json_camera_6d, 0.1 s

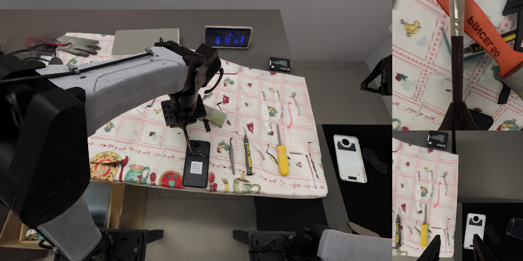R 371 -93 403, 1 2 100, 100 1 -1, 41. L -38 -23 566, -9 35 93, 96 -23 18, 9. Camera 551, -1 -43 -90
{"right": {"position": [0.371, -0.093, 0.403], "rotation": [0.014, -1.000, 0.020, 1.000, 0.014, -0.011], "gripper": 0.041}, "left": {"position": [-0.038, -0.023, 0.566], "rotation": [-0.275, -0.907, 0.320, 0.958, -0.228, 0.175], "gripper": 0.009}}

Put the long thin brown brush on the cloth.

{"right": {"position": [0.370, -0.093, 0.403], "rotation": [0.014, -1.000, 0.020, 1.000, 0.014, -0.010], "gripper": 0.042}, "left": {"position": [-0.060, -0.026, 0.556], "rotation": [-0.199, -0.922, 0.332, 0.980, -0.182, 0.083], "gripper": 0.000}}
